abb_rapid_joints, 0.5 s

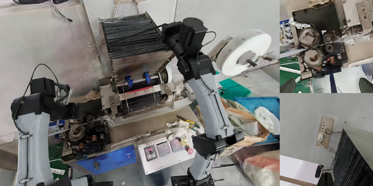R joints 15 103 136 -27 3 79, 480 -134 593, 97 21 9, 13 -15 -98, 5. L joints 13 78 98 -84 5 11, 277 302 313, 45 1 -90, 1 -100 0, 92. Camera -73 -6 832, 65 -2 -76, -6 -100 -3
T_ROB_R: MoveAbsJ [15.1,103.4,136.0,-27.4,2.9,79.4], vmax, fine, tool0;
T_ROB_R: g_MoveTo 5.1;
T_ROB_L: MoveAbsJ [12.7,78.1,98.4,-84.3,5.2,11.4], vmax, fine, tool0;
T_ROB_L: g_MoveTo 92.2;

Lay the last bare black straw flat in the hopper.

T_ROB_R: MoveAbsJ [15.1,104.8,138.7,-27.9,2.6,75.8], vmax, fine, tool0;
T_ROB_R: g_MoveTo 0.0;
